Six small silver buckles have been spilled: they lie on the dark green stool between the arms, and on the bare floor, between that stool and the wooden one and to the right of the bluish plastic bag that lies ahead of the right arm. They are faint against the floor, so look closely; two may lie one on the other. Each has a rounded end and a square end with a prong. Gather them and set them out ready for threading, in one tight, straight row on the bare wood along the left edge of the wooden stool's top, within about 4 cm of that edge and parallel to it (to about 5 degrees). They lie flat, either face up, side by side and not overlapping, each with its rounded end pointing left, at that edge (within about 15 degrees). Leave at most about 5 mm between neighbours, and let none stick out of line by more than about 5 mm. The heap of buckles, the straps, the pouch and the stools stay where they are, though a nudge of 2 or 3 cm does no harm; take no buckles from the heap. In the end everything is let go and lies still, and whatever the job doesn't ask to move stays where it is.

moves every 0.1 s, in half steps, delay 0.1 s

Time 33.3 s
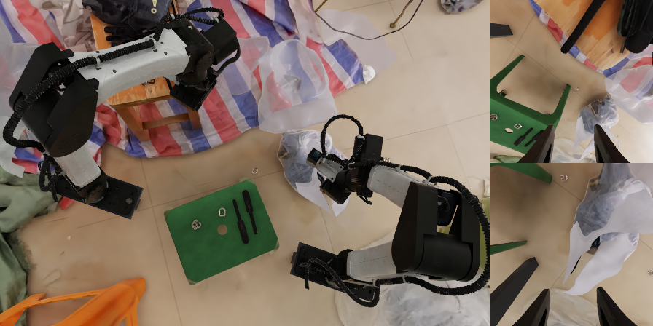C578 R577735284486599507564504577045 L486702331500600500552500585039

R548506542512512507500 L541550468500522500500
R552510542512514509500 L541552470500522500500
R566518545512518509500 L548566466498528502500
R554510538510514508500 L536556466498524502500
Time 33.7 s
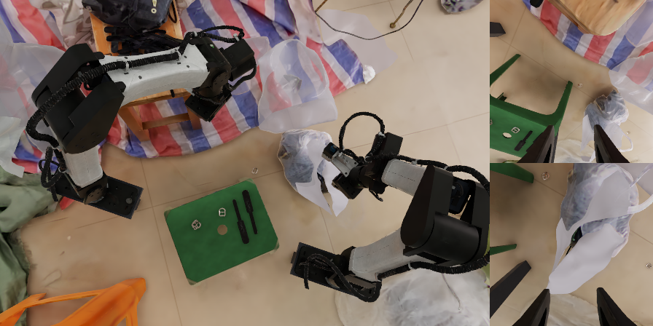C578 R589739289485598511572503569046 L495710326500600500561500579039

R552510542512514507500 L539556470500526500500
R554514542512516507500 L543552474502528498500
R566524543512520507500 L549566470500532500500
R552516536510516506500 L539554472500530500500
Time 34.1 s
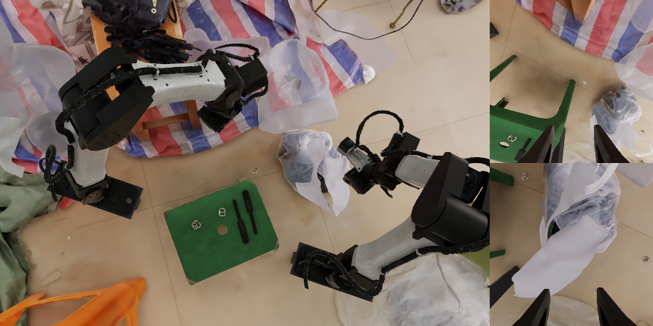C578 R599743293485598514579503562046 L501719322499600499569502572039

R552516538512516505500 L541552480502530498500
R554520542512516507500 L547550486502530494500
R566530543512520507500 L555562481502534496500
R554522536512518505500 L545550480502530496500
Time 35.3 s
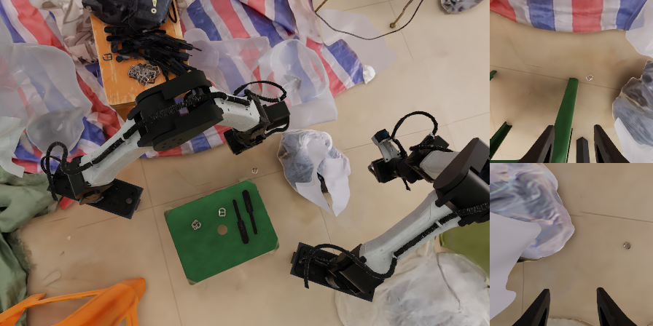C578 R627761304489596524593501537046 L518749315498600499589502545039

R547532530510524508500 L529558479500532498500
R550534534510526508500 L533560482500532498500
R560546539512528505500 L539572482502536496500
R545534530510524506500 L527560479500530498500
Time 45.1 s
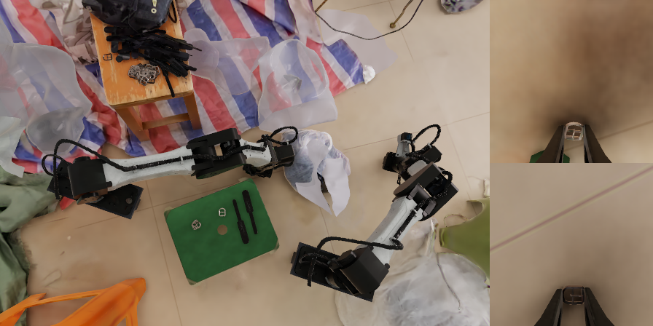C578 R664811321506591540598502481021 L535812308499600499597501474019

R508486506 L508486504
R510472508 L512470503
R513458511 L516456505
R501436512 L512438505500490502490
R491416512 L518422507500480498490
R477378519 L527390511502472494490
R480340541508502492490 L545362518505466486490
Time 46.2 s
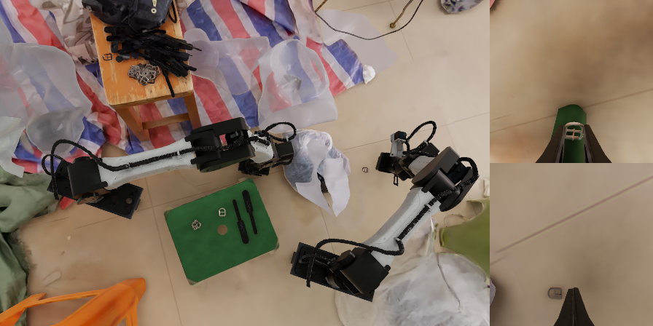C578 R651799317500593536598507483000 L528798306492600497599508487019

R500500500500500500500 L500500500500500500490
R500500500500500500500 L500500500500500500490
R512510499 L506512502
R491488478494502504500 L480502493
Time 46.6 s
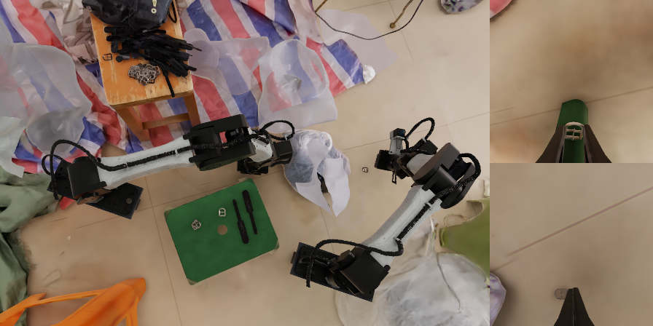C578 R649796319501593537598506484000 L527795306492600497599508492019

R510472506 L506492500
R521466517 L520488505
R521468517 L520488505
R521466517 L520488505
R521468517 L520488505
R521468517 L518488505
R521470517 L518490505
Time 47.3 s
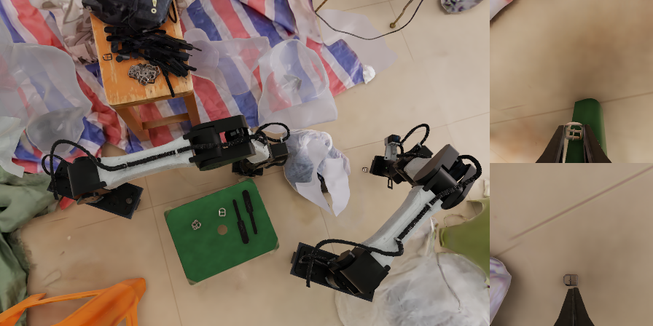C578 R644799313497594533598509483000 L522796305487599496599512492019

R519472515 L516490503
R510484510 L512490503
L508492502
R496506494 L506494502
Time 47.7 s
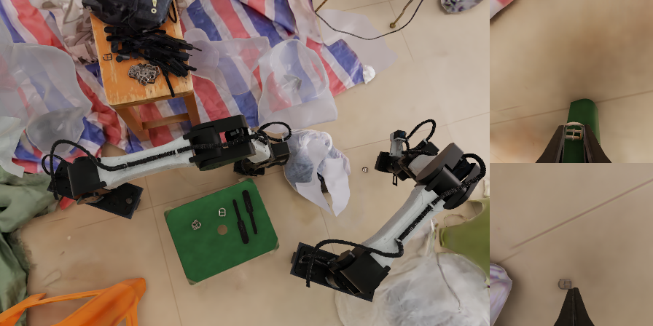C578 R647794316500593536598507483000 L523796305489599496599511492019

R496508494 L506494502
R496508494 L504494502
R498506496 L502494500
R498506496 L502496500
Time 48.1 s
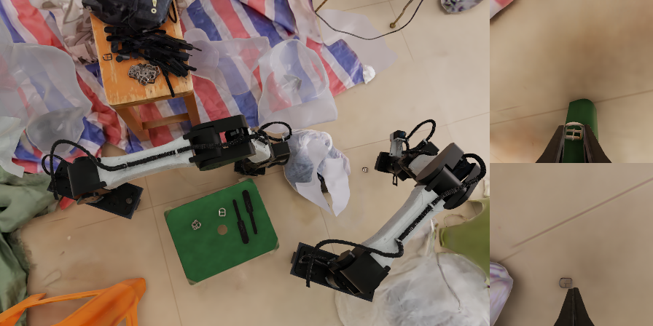C578 R647795316499594535598507483000 L524796305489599496599511492019

R498506496 L502496500
R498506498 L502496502
R498506498 L502496502
R498506498 L502496500
R489518488486500495527 L502496500
R481530483472498491527 L502496500
R481530483474498491518
R473538483472498497522
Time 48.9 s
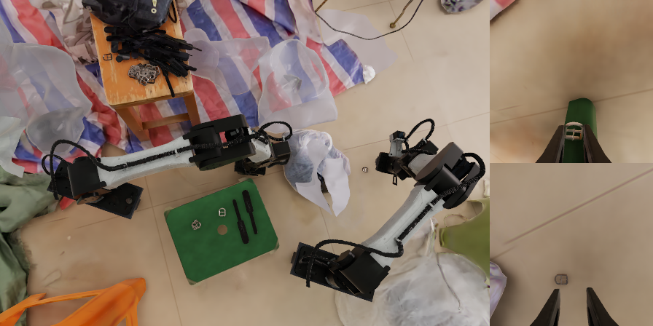C578 R648795315503595530598503482026 L524795305489599497599511492019

R469546475472500503522 L496502500
R468554465470500507512 L496502498
R466554462470502509500 L496504498
R462550462472502509500 L496504498
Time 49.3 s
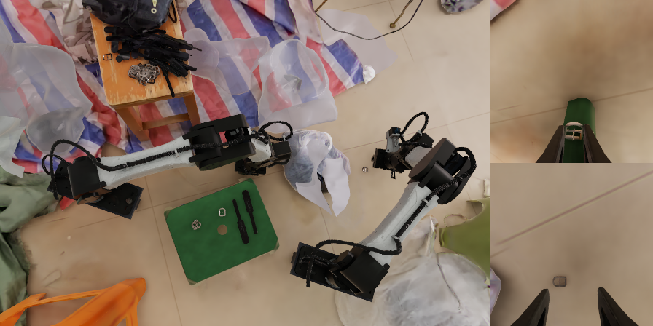C578 R648797316505598521599499484047 L524795306489599497599510492019

R462546466472502509500 L496502500
R464544468470502509500 L496502500
R467544470468502509500 L496502498
R466542466470502509500 L496502498
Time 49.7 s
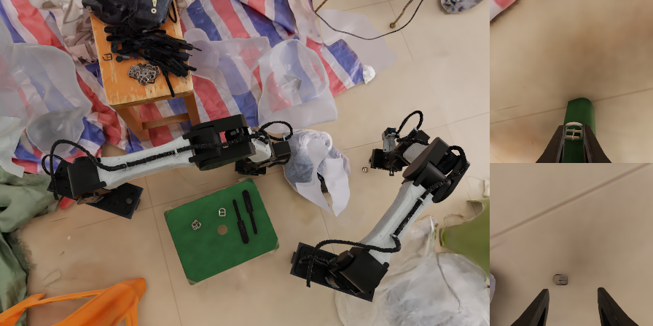C578 R647800315504599512599498485047 L524795306489599497599510492019

R464536462474502511500 L496502498
R462532460480504511500
R466530464484504509500
R471528469488504507500
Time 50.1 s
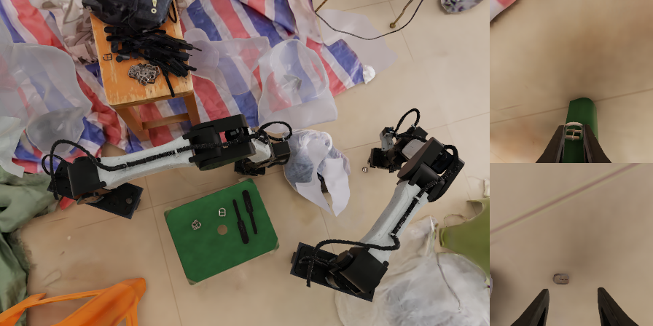C578 R646802314502600505599499486047 L524795305489599496599511492019

R471528473488504507500
R475526477490502506500
R481516487494502504500
R494504496
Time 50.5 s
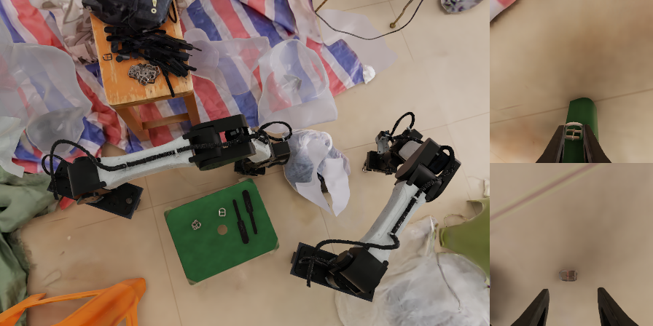C578 R643805310499600500599501485047 L524795305489599496599511492019

R504496506
R506494506
R506494506
R504494506
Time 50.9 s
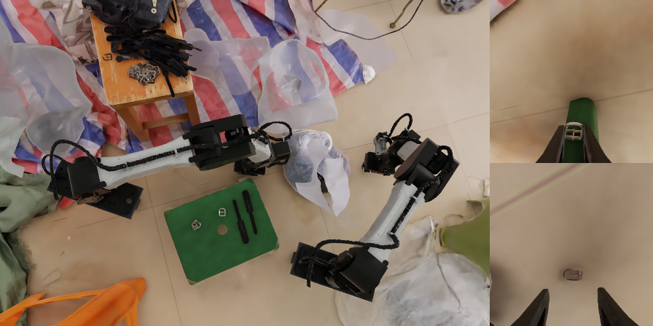C578 R642806310498600499599501484047 L524795305489599496599511492019

R504496506
R504496506
R504496506
R504496506
R504496504
R504496504
R504496504
R504496504
R504496506
R504496504
R504496504
R504496504
R504496504
R502496502
R502496502
R500506500498506500500
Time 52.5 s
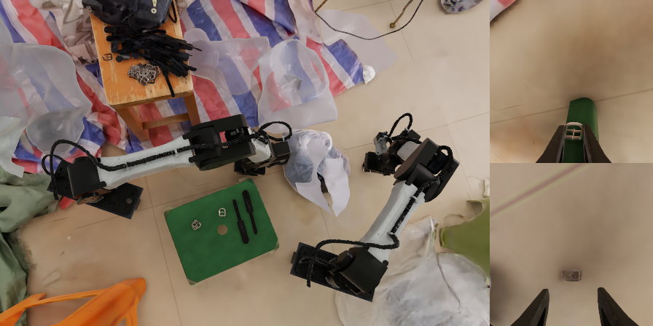C578 R642806310499600500599501484047 L524795305489599496599511492019

R500514500498512500500
R500514502498512500500
R498520498498510502500
R492530490496506502500
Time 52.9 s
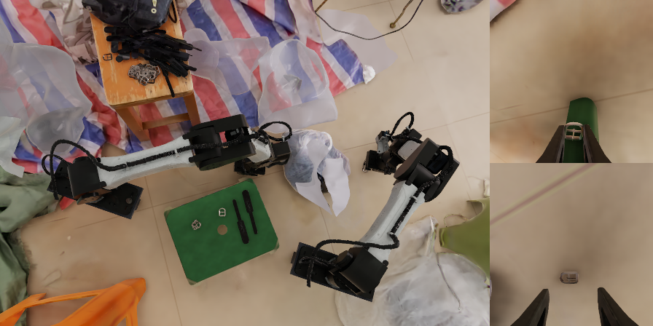C578 R644805312500600501598500481047 L524795305489599496599511492019

R485540483494504504500
R479548477492502506500
R475552471490502506500
R472550467490502508500
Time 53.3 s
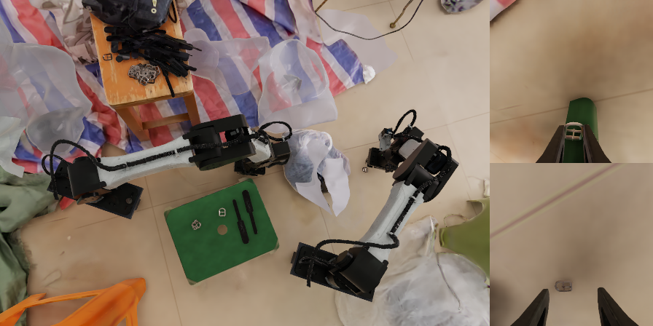C578 R646806314502600503598499479047 L524795305489599496599511492019

R472544467490502508500
R475540471490502508500
R477536471490502506500
R475534471490502508500
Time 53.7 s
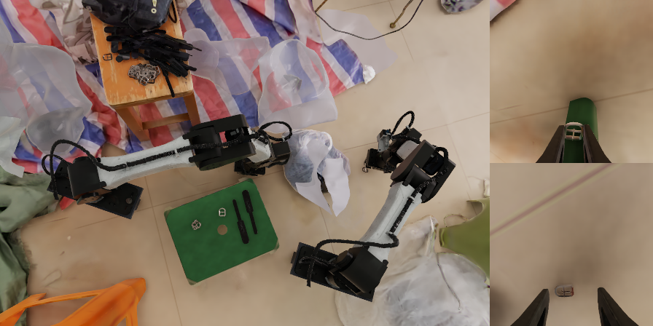C578 R645808314502600503598499479047 L524795305489599496599511492019

R472534467488502509500
R472534467488502509500
R472534467490502508500
R472532467490500508500
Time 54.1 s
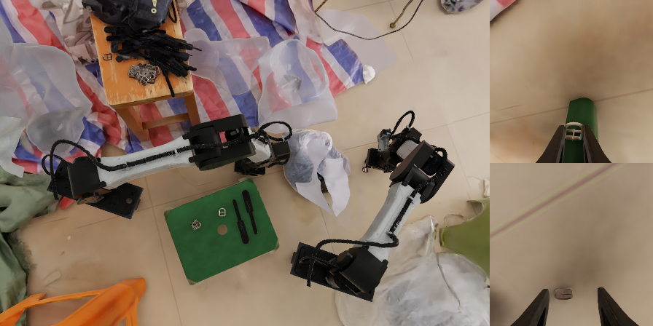C578 R645809314502600503598499479047 L524795305489599496599511492019

R479520475492500506500
R489508488
hold
R504496504
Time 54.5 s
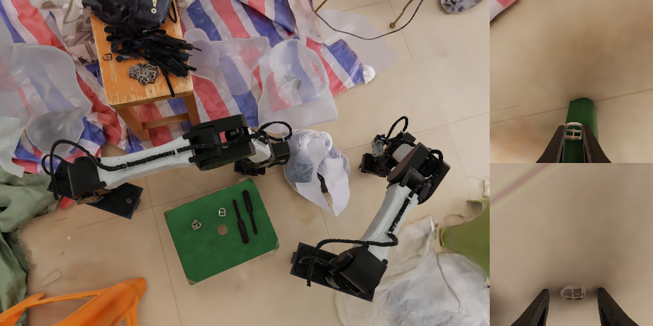C578 R642812310498600499598502479047 L524795305489599496599511492019

R504496504
R502496504
R502496504
R502496504
R502496504
R502496504
R502496504
R502496504
R502496504
R502496504
R502498504
R502496504
R502496504
R502496504
R502498504
R502500504 L502500500500500490490
R502502504 L502500500499500478490
R502502504500500500460 L506498500497500480490
R504502504500500500460 L522496505499500482490
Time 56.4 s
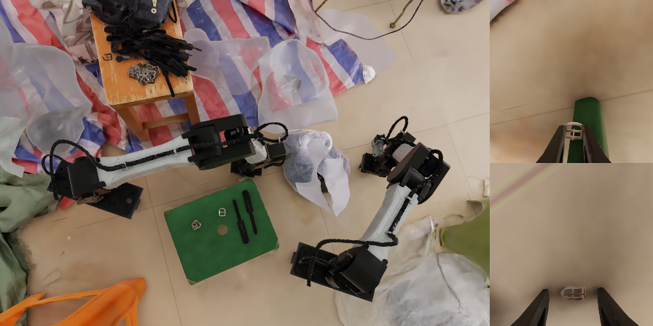C578 R642812310498600499598502479038 L520796304490599497599510492019

R502502502500500500472 L539494512499500482490
R498506496498500500479 L528492509499502488490
R496508494498500500479 L520492507498502492490
R496506494498500500479 L516492505498502494490
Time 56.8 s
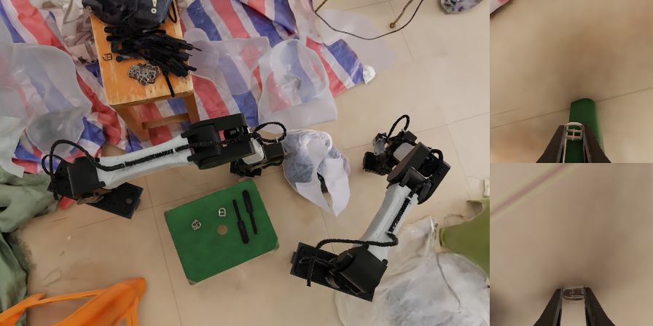C578 R643812311499600500598501479022 L522796305495600498600504492019

R500498498 L510478508498492494490
R504490504 L504462510498482496490
R506476506 L492438508500474498490
R510462510 L480426507500468498490
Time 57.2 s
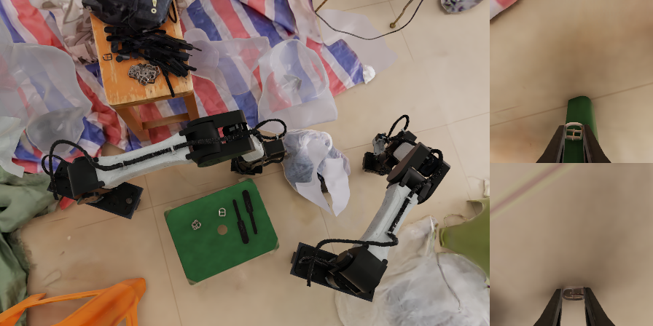C578 R642811311498600499598501479022 L523792306498600497600502494019

R508464510 L482446501500472500490
R515442515 L474440499500468500490
R521420525 L464432498500462502490
R519380529504502498490 L442416493498456504490
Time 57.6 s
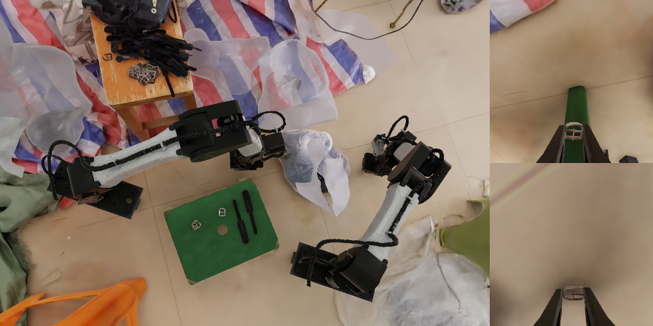C578 R641810309497600496598503479022 L521780307500600497600500506018

R514352533506502496490 L448404498500452502490
R493336526506504496490 L450404502500450500490
R477334521508504496490 L446408501500450502490
R456346510506504496490 L436414499500450504490
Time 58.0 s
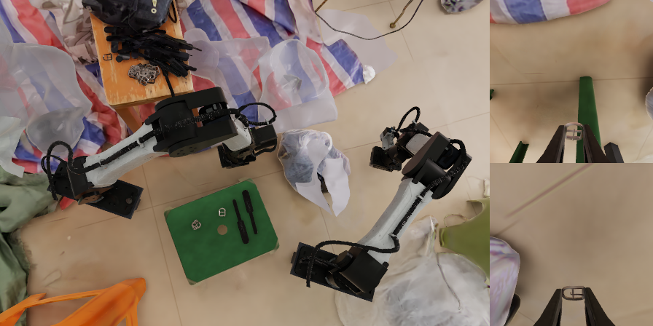C578 R640791311496600496597503478022 L513763307501600498597499526018

R444360503508504496490 L430416497498450506490
R436370497508506494490 L422418498496450510490
R430376495510506494490 L416420498497450512490
R428380495512506491490 L408422498495450514490
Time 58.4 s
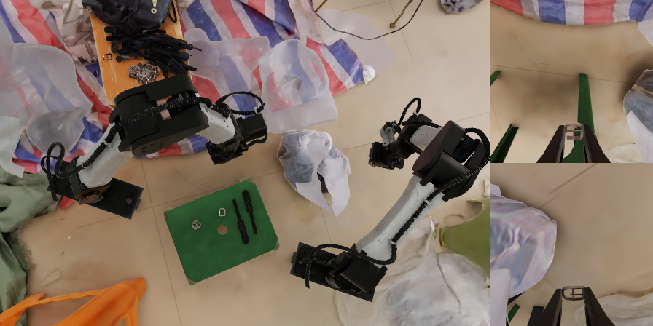C578 R628770307495600493597503477022 L506747308506600500588495546018

R424384496514506491490 L402424497493450514490
R418392492514508491490 L398426499493450516490
R413400486514508493490 L396428499493450516490
R421418486512508493490 L402440497491456518490
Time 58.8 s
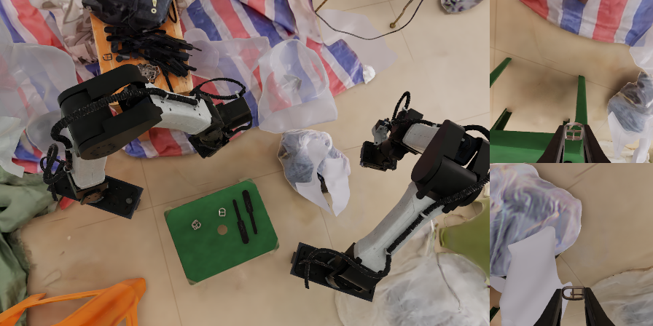C578 R613753303496600493597502477022 L496732311508600501576493565018

R429432487512510495490 L408452494491462518490
R437442487510510496490 L414462494491466518490
R457458488508510498490 L427482487489474519490
R453460486508508498490 L428482491489474519490
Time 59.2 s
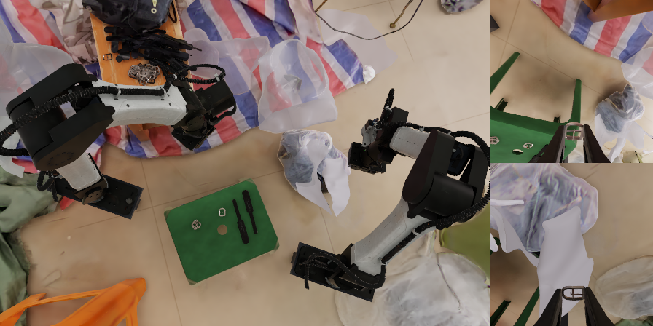C578 R600743299498600495597501476022 L487721314508600502563493577018

R445460479506508498490 L426478493491474518490
R430456469506506498490 L420470498491470516490
R447462478506506498490 L434478493491476514490
R449464474504508500490 L432480495491476516490
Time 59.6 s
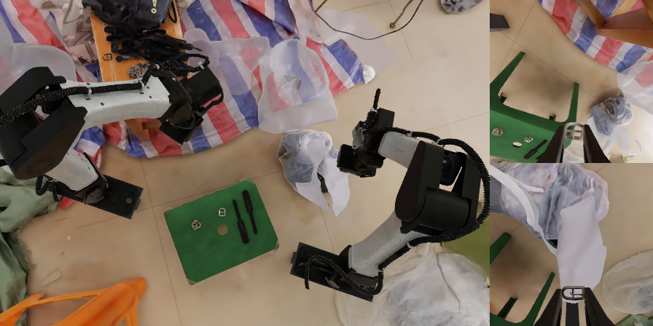C578 R591738297499600497597500475022 L480715316508600503553494584018

R444468469502508500490 L426484495489476517490
R428464457500508500490 L418476500489472517490
R442470465 L434482495489478515490
R446472464502508500490 L434484495489480515490
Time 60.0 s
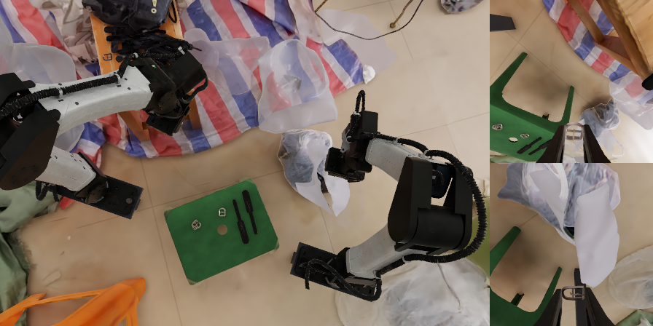C578 R581734293499600498597500475022 L473710320507600503543494590018

R444476461502510500490 L434486499489478515490
R430474451500508500490 L426478509489474513490
R444478463502506500490 L442482503491482512490
R448480462502510500490 L446482509490484510490
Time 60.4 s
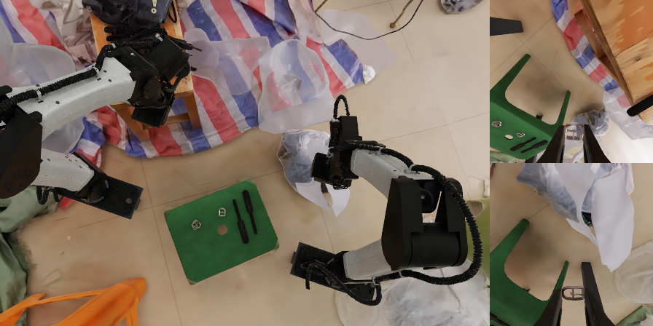C578 R572731289500600498597500474022 L465707322506600503532496595018

R446484458500512500490 L447480517492484510490
R432482451500510500490 L437474529492480508490
R448484460500508500490 L451478518494486508490
R452486458500512500490 L453482518492488508490
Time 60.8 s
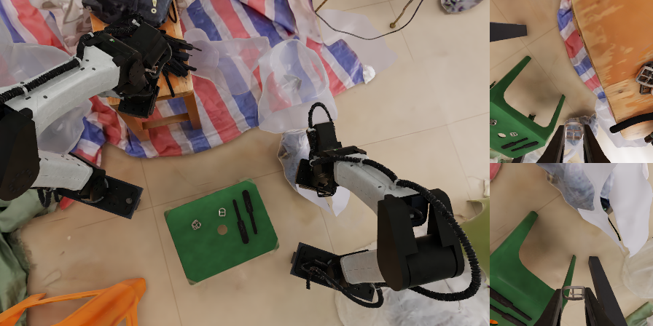C578 R560728284500600498597500475022 L456704327504600502519497598018

R448490454500512500490 L449486520492486508490
R433490447500510500490 L439486531492480508490
R452492458500510500490 L453492522492486508490
R454494460500514500490 L457502522488488509490
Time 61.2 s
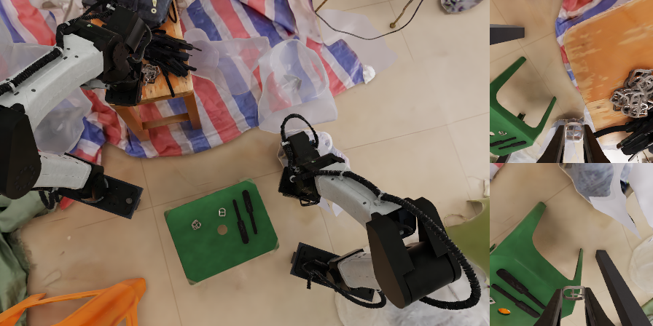C578 R549726278500600498597499475022 L449701332504600504508496600018

R452496458500514500490 L453510526486486509490
R436494451500512500490 L444512537486480509490
R452494462500510500490 L455510524488486509490
R454496466502514502490 L461514526488486507490
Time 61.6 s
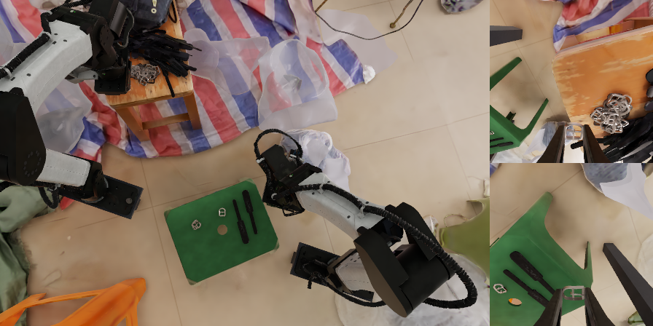C578 R540726273501600498596499473022 L443701338504600503499497600018

R444498467502514502490 L459520532490484506490
R430500461502510502490 L452524544490480506490
R443500473502510502490 L464522536490484506490
R445506475500512502490 L470522539494486506490
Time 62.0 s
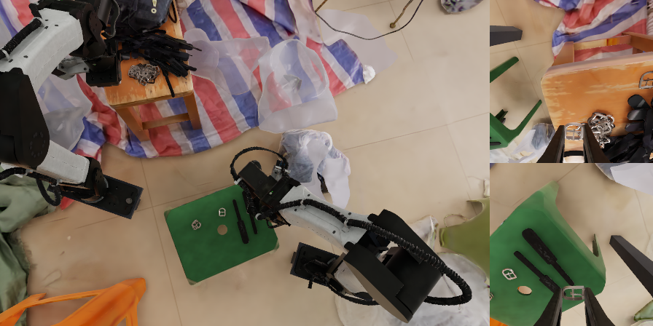C578 R530726265501600498596498472022 L436703343503600501488499599018

R441510473500514502490 L472524541496484506490
R426512463500510502490 L466530546496480506490
R441508473502510504490 L474526537494484506490
R441510475502510504490 L478528535494482506490
